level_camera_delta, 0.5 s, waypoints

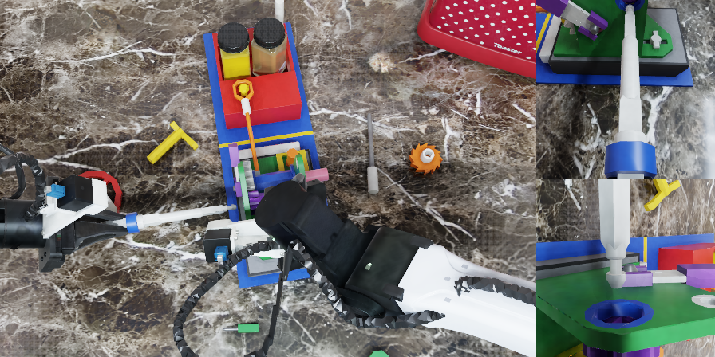R 3 746 254, -37 69 62, -10 -69 71, 21. L -198 747 222, 86 50 13, 16 -2 -99, 12. Camera 853, -1 93 36, 100 1 0

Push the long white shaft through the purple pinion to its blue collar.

R500500500500500500479 L505501501496500498488
